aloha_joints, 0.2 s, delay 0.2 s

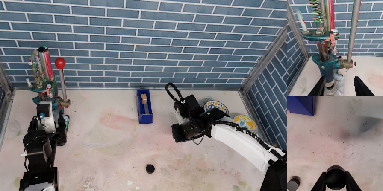R joints 26 118 98 -50 6 14, 436 -119 93, 34 4 -94, 16 -99 1, 33. L joints 7 85 42 34 7 2, 455 339 224, 99 0 -15, -1 -100 -1, 50. Camera 3 194 888, 61 -19 -77, -12 -98 14
[0.119, 1.480, 0.738, 0.589, 0.122, 0.027, 0.52, 0.455, 2.064, 1.709, -0.878, 0.105, 0.251, 0.34]

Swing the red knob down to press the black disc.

[0.045, 1.423, 1.221, -0.029, 0.072, 0.008, 0.52, 0.180, 2.073, 1.780, -0.889, 0.091, 0.192, 0.21]
